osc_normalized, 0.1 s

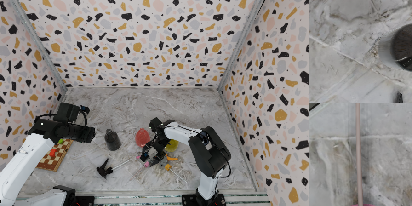R 181 -41 52, -39 52 -76, 70 70 12, 58. L 258 241 197, 44 -10 -89, -24 -97 0, 69. Camera -129 -60 874, 65 -2 -76, -2 -100 1

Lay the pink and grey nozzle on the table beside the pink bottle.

[0.001, -0.143, 0.095, -0.001, -0.001, -0.093, -0.53, 0.000, 0.000, 0.000, 0.000, 0.000, 0.000, -0.52]
